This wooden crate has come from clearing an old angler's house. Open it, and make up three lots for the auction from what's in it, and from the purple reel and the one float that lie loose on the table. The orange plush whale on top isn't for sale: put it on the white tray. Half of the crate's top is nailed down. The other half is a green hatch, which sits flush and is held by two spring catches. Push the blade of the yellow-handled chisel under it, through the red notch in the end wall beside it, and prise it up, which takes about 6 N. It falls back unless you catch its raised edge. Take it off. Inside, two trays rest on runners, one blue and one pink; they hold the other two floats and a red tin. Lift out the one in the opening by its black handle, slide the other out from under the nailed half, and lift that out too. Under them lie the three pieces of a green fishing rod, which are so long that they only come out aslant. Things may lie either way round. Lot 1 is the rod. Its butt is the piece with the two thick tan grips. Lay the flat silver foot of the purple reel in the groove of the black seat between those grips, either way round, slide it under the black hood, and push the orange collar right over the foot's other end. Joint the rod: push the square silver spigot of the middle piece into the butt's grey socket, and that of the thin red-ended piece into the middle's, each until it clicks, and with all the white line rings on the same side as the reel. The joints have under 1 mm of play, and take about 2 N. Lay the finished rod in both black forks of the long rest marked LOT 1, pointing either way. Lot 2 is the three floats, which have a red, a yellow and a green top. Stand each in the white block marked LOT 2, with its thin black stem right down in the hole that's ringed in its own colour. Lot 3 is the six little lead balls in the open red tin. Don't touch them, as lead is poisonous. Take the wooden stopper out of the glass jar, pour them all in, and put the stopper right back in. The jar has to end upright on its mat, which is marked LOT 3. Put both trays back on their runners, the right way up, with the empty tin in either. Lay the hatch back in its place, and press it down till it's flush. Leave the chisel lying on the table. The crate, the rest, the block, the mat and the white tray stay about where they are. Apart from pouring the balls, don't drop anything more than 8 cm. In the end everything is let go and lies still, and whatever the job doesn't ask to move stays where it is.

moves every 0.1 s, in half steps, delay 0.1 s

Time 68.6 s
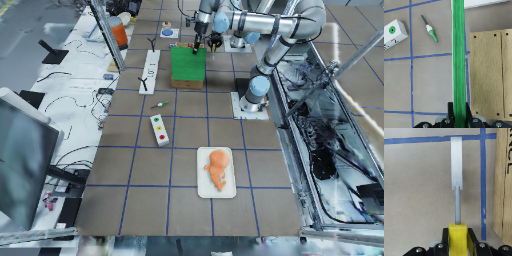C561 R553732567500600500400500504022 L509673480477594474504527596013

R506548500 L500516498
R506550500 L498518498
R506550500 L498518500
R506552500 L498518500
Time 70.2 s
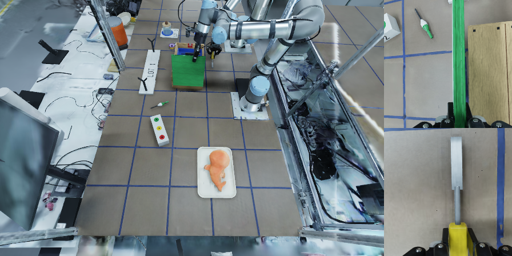C561 R554749567500600500400500504022 L509688479477594474504527596013

R504510502 L500550504
R504508502 L500548504
R502508502 L498546502
R502506500 L498542502
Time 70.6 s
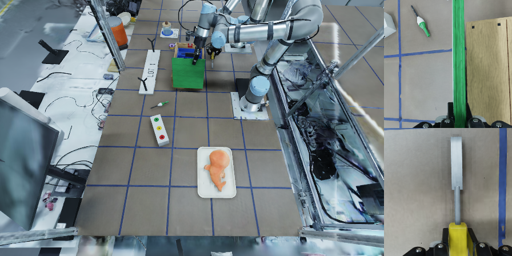C561 R554750567500600500400500504022 L509694480477594475504527596013

R502506500 L498538502
R502506500 L500534502
R502508500 L500530502
R502508502 L500528502
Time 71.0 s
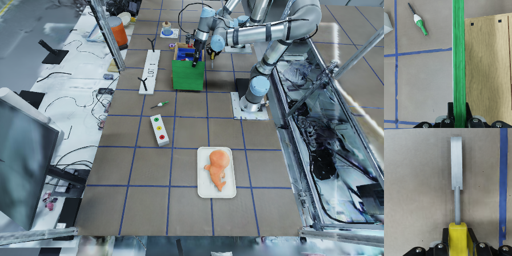C561 R554751567500600500400500504022 L509698480477594475504527596013

R502508502 L500526502
R502508502 L500522502
R502506502 L500520502
R502506500 L500518502
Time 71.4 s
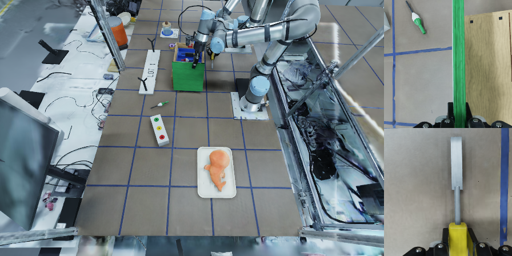C561 R554751567500600500400500504022 L509701480477594475504527596013

R502506500 L500518502
R502506500 L500516502
R504506500 L500514502
R504504502 L500512502
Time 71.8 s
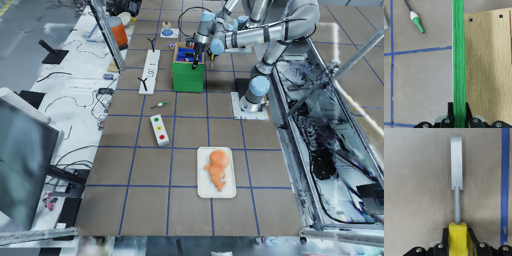C561 R554752567500600500400500504022 L509703480477594475504527596013

R504504502 L498512502
R504502502 L498510502
L498510502
L500510502
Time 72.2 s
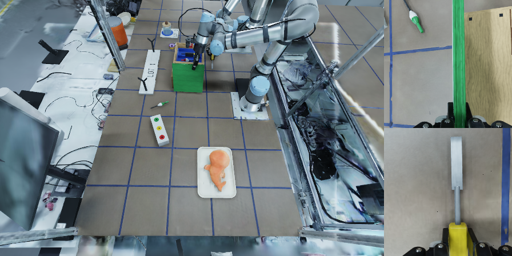C561 R554752567500600500400500504022 L509704480477594475504527596013

L500510502
L500510504
L500510504
L500508504
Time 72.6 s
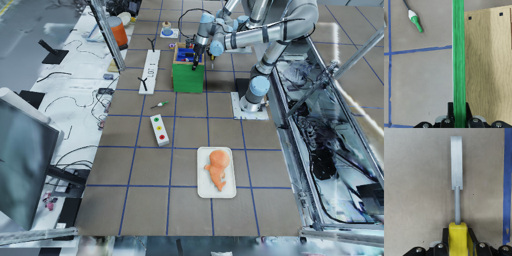C561 R555752567500600500400500504022 L509705480477594475504527596013

L500508502
L500508502
L500508502
L500508502
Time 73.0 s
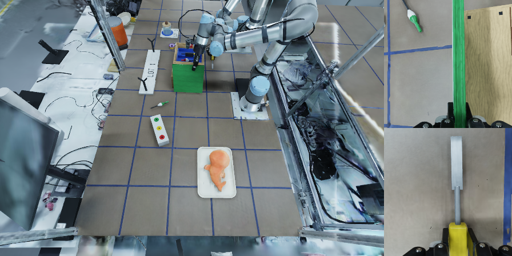C561 R555752567500600500400500504022 L509706480477594475504527596013

L500506502
L500504502
hold
hold
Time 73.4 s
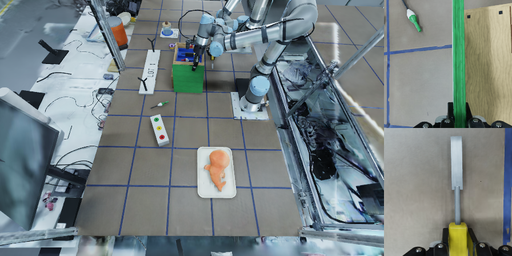C561 R555752567500600500400500504022 L509707480477594475504527596013

hold
R498500498500500500522 L500502500502500500527
R498500498500500500522 L500500500502500500527
R498500498500500500522 L500500500502500500527
R500500500500500500522 L500500500502500500527
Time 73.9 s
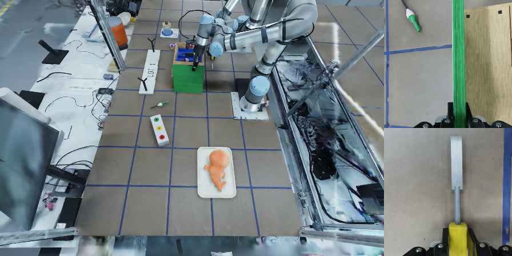C561 R554752567500600500400500504023 L509707481477594475504527596015

R500502500500500500519 L500498500500500500522
R502502500500500500505 L500500498500500500506
hold
hold
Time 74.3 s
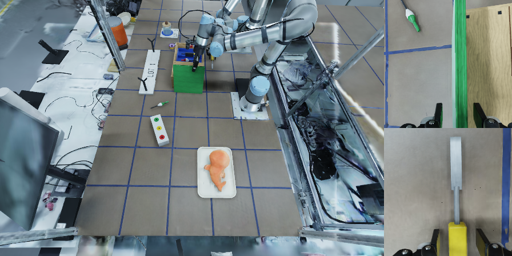C561 R554752567500600500400500504044 L509707481477594475504526596040

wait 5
R498474500 L508464510
R498450500 L517430520
R498426500 L523400519
R498412500 L524384515504500500500
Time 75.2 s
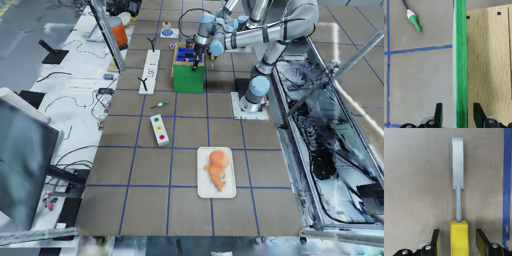C561 R555750567500600500400500504044 L510704481477594475504526596040

R498404500 L520384489508500500500
R498400500 L515388464514500498500
R498398500 L508388428520500497500
R498396500 L503386398524502497500
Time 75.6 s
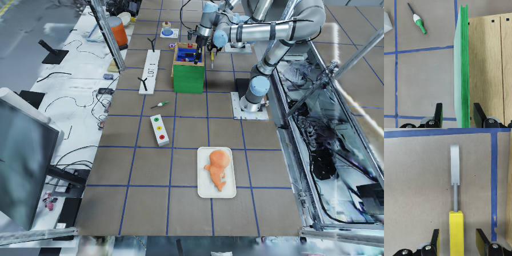C561 R555740567500600500400500504044 L512690480478595478504524597040

R498396500 L499384374528502499500
R500396500 L498380360532502499500
R500420500 L497408390526500499500
R500422500 L499412394524500499500
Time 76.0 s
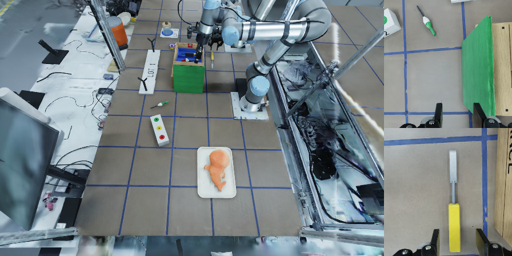C561 R554728567500600500400500504044 L512677466479597488504513599040

R500420500 L497414398524500499500
R498436500 L498434422518500500500
R498452500 L499452446514500502500
R498472500 L499472470508500502500
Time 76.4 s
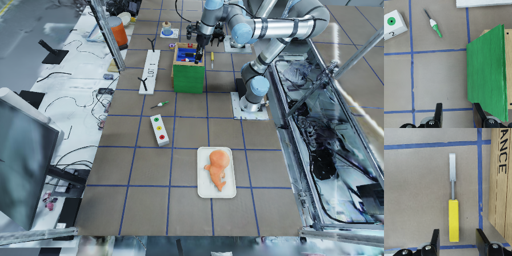C561 R555719567500600500400500504044 L512667454479598498504503600040

R498484500 L502486486
R498492500 L500492494
R498494498 L500496498
R498496498
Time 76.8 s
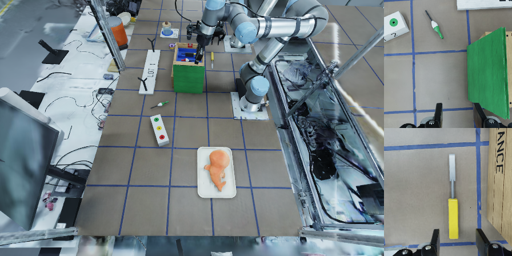C561 R555717567500600500400500504044 L512665452478598500504501600040

hold
hold
hold
hold
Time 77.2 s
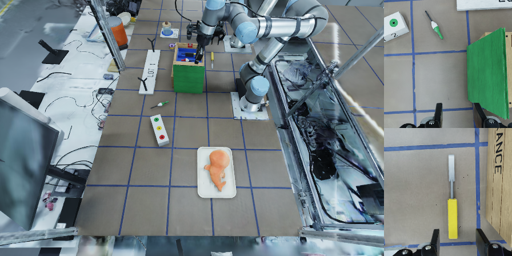C561 R554716567500600500400500504044 L512664452478598500504501600040

hold
R496500502
R480496505500496500500
R456490507500492500500
R424482514500488500500
R393474521500482500500
R361468532500478498500
R331466545500472498500
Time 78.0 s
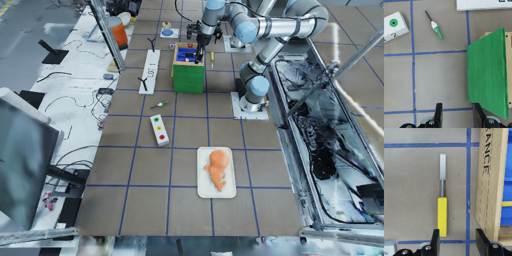C561 R546714568500600500400500499044 L512664452478598500504501600040

R306466561500470498500
R284468582500466500500
R267474604500462500500
R318482589500470500500
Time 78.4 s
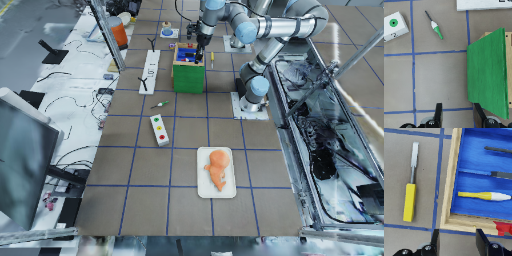C561 R524710574500600500401500487044 L512664452478598500504501600040

R313488607500470500500
R305494629498468500500
R288500660498464500500
R332502635498470500500
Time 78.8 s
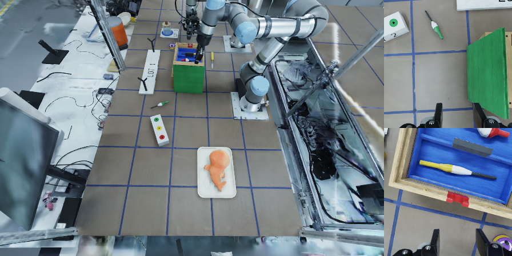C561 R500708587500600500404500473044 L512664452478598500504501600040

R328510657500468500500
R331518677500468500500
R323526705500464500500
R364524668500472500500
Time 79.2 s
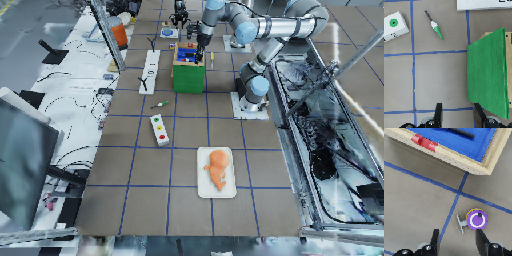C561 R478709605500600500408500460044 L512664452478598500504501600040

R369530682500472500500
R381534691500472500500
R383540705500470500500
R394544711500470500500
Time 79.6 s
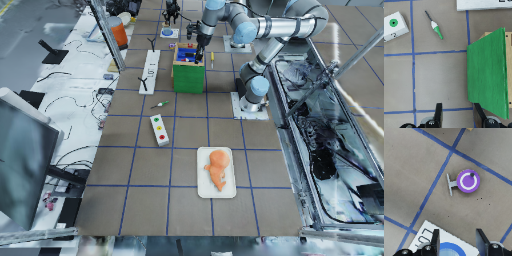C561 R461712628500600500414500449044 L512664452478598500504501600040

R409546702500472500500
R427542682500476500500
R446538651500480500500
R463528613500486500500
